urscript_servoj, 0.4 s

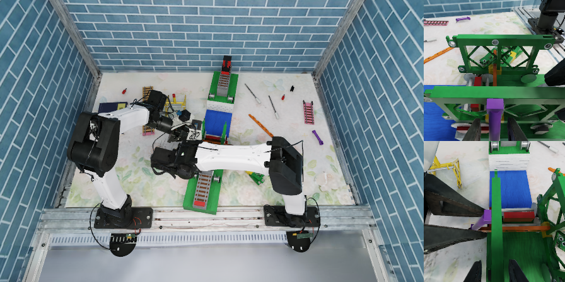R joints 76 113 93 -64 51 85, 221 43 165, 76 -13 -64, -19 -98 -3, 28. L joints -17 104 62 -31 66 72, 283 56 133, -16 -91 -39, -99 17 0, 28. Camera -171 13 890, 49 -3 -87, -1 -100 2
servoj([1.3255, 1.9672, 1.6151, -1.1227, 0.8969, 1.4835]) # right
rq_move(178) # right
servoj([-0.2974, 1.8088, 1.0756, -0.5493, 1.1515, 1.2479]) # left
rq_move(178) # left

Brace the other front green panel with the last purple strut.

servoj([1.3256, 1.9726, 1.6180, -1.1343, 0.8970, 1.4836]) # right
rq_move(176) # right
servoj([-0.2802, 1.8074, 1.0943, -0.6280, 1.1659, 1.3062]) # left
